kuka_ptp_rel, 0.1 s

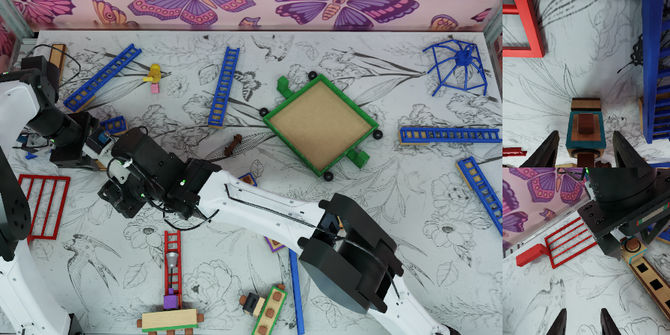R joints 59 134 108 -14 -14 12, 290 262 117, 17 77 -62, 84 -44 -32, 31. L joints 10 121 90 -62 15 -78, 389 324 46, -1 -26 -97, 100 -4 0, 54. Camera 3 2 866, 40 0 -92, 0 -100 0

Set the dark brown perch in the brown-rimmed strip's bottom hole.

R: PTP_REL {A1 -0.33, A2 -0.15, A3 -0.22, A4 0.13, A5 0.04, A6 0.02}
R: GRIP(32.2)
L: PTP_REL {A1 0.03, A2 -0.16, A3 0.29, A4 -0.44, A5 0.00, A6 0.03}
L: GRIP(55.4)
